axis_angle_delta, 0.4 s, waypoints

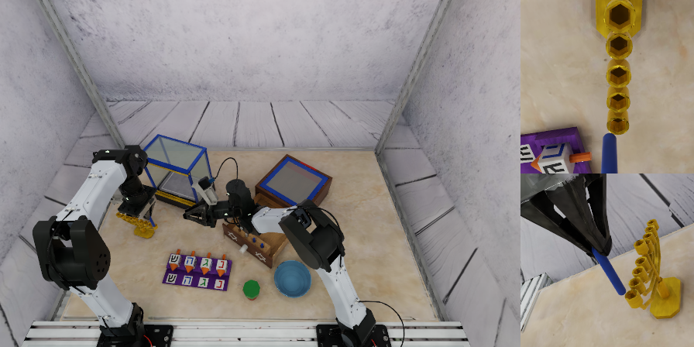R 319 184 148, -7 99 -10, 88 1 -47, 24. L 309 309 152, -3 0 -100, 95 -31 -3, 8. Camera -141 -46 879, 65 0 -76, 0 -100 0

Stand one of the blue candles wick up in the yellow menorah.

right position: 0.0 0.0 0.0; gripper: 2.4
left position: 0.5 0.3 -0.5; rotation: -0.06 -0.96 -0.29 1.6; gripper: 0.3
